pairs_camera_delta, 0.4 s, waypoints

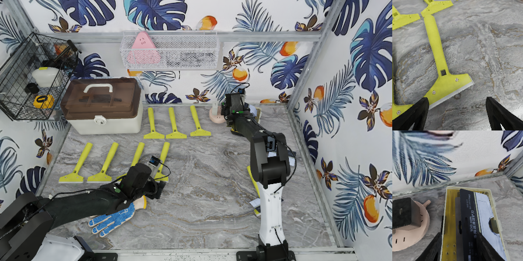R 208 -86 1068, 33 -20 92, 94 16 -30, 46. L -160 195 902, 31 -5 95, 89 38 -27, 77. Camera 883, 0 -63 -78

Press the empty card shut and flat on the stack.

R: position x=-6 y=+13 z=+20 rotation rx=+0.6 ry=-6.0 rz=+5.2 grip=+1 | L: position x=+40 y=+37 z=-57 rotation rx=+4.3 ry=+20.2 rz=+15.0 grip=+1
